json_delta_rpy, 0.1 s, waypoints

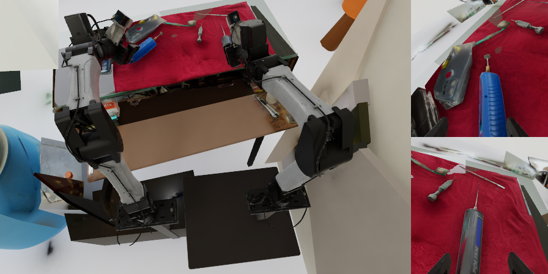R 463 -136 336, 90 7 -42, 18 -96 23, 61. L 520 223 336, 74 -48 -46, -65 -69 -32, 62. Camera -165 25 889, 46 -3 -88, -11 -99 -2

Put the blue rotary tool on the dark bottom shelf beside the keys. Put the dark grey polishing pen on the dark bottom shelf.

{"right": {"position": {"x": -1.9, "y": -0.9, "z": -14.2}, "rotation": {"roll": -1.1, "pitch": 3.1, "yaw": 0.0}, "grip": 0.63}, "left": {"position": {"x": -0.8, "y": -2.7, "z": -4.7}, "rotation": {"roll": -0.2, "pitch": 0.9, "yaw": -0.8}, "grip": 0.67}}
